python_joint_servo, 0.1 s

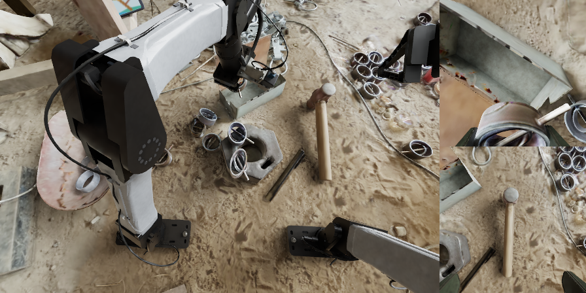R joints -12 77 98 -83 -6 -12, 280 -272 307, 49 1 -87, 2 -100 1, 92. L joints -27 119 109 -63 2 90, 418 10 133, 25 -17 -95, -85 44 -30, 60. Camera 38 26 542, 38 6 -92, 5 -100 -4
right.servo_j([-0.218, 1.344, 1.707, -1.440, -0.113, -0.213])
right.gripper.move(0.092)
left.servo_j([-0.471, 2.074, 1.904, -1.093, 0.043, 1.579])
left.gripper.move(0.060)

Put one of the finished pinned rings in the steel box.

left.servo_j([-0.495, 2.178, 2.032, -1.088, 0.084, 1.712])
left.gripper.move(0.019)
